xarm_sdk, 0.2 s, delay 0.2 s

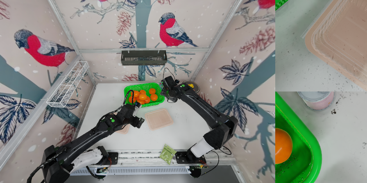R 389 -181 226, 54 -16 -83, -50 -85 -16, 75. L 227 59 180, 42 -53 -73, -63 -76 19, 91. Camera -50 58 804, 64 0 -77, -1 -100 -1
right.set_servo_cartesian([389.1, -180.8, 225.7, -168.8, -32.5, -36.4])
right.set_gripper_position(682)
left.set_servo_cartesian([226.8, 58.5, 180.0, 165.8, -40.8, -30.2])
left.set_gripper_position(831)

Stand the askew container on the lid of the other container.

right.set_servo_cartesian([324.9, -61.3, 211.4, -157.9, -23.5, -32.4])
right.set_gripper_position(788)
left.set_servo_cartesian([242.7, 193.5, 171.9, 157.6, -34.1, -12.0])
left.set_gripper_position(837)
